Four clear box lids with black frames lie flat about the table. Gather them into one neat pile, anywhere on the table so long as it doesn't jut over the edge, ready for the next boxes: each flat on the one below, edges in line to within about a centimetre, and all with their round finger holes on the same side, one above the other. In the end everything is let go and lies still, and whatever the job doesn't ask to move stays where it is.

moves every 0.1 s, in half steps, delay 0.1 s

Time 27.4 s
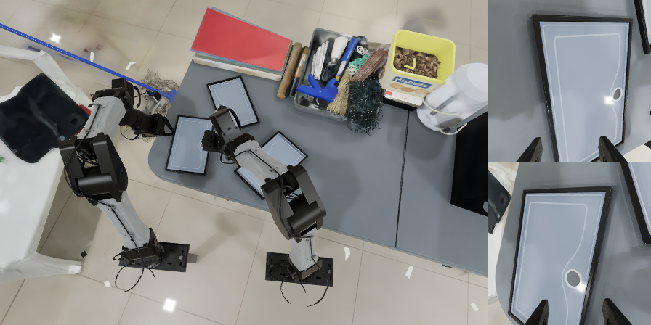C570 R473714350452578540586550508048 L439713355550587507586452483049

R491544498494498500500 L502546493490498503500
R493544496494498500500 L504546491490500503500
R493546496494498500500 L504546491490500503500
R493542496 L504542493490500503500
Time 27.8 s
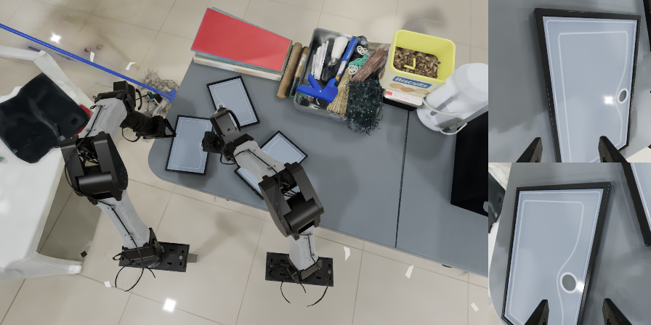C570 R473717350452579539587549508048 L439716355550587507586452483049

R487538497 L508538492490500503500
R483534499 L514536492490500503500
R483530499 L514534492490500503500
R482526497 L510530493490500503500
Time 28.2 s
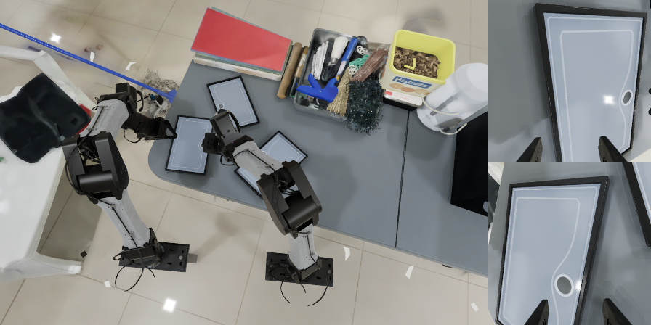C570 R473720350452579538587549508048 L440717354550587506586452483049

R485522498 L506528492492500502500
R487520499 L502528493490498503500
R489520499 L502528491490498503500
R489520499 L502526493490498503500
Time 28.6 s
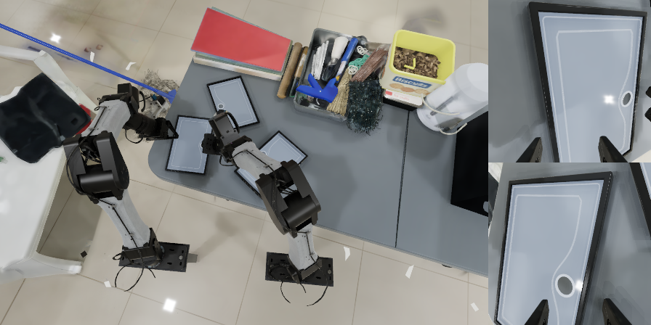C570 R472720350452579538587549508048 L440718354550587506586452483049

R489516499 L502522493493500504500
R492508500 L500516494495500504500
R494502502 L499508496
R496502499
